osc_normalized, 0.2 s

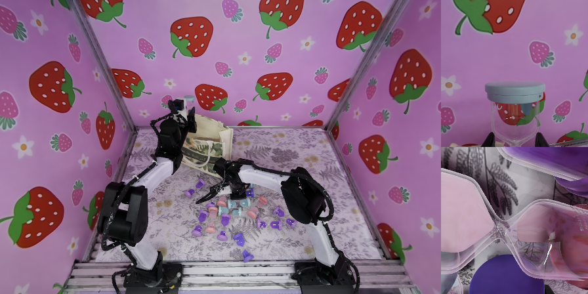R 316 -15 26, 17 -11 -98, 98 8 16, 43. L 523 186 343, 97 -22 10, -22 -97 0, 32. Camera -117 67 880, 64 -1 -77, -1 -100 0

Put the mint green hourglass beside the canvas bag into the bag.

[0.000, 0.000, 0.000, 0.000, 0.000, 0.000, 0.08, 0.000, 0.000, 0.000, 0.000, 0.000, 0.000, 1.00]
